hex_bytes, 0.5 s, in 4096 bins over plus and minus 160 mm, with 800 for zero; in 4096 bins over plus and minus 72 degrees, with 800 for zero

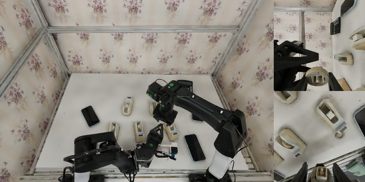R 138 702 379, 2 100 -1, 87 -3 -49, 44. L 125 710 351, 49 1 87, -2 100 0, 36. Camera 870, 1 77 64, 100 -1 0

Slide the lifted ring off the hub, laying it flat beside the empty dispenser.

7F77FB7FE8007FD7FB8827FF8177FF7F6801801B87
